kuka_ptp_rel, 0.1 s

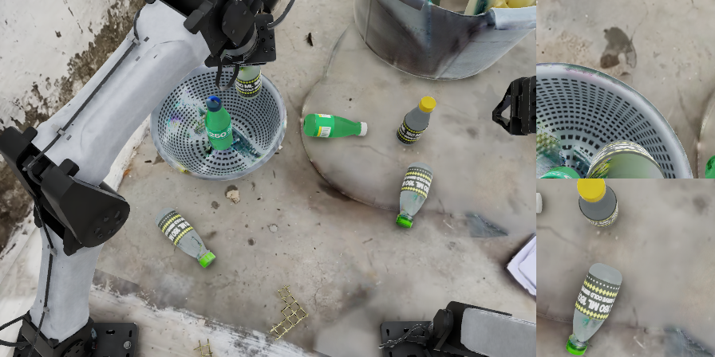R joints -13 77 96 -84 -6 -11, 275 -353 304, 44 1 -90, -1 -100 -1, 59. L joints -39 127 140 -75 -20 -38, 436 26 249, 56 -3 -82, 5 -100 7, 28. Camera -19 -6 742, 41 -1 -91, -1 -100 1

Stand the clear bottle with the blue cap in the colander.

R: GRIP(59.7)
L: PTP_REL {A1 0.90, A2 0.42, A3 -0.28, A4 0.05, A5 -0.33, A6 -0.36}
L: GRIP(22.5)
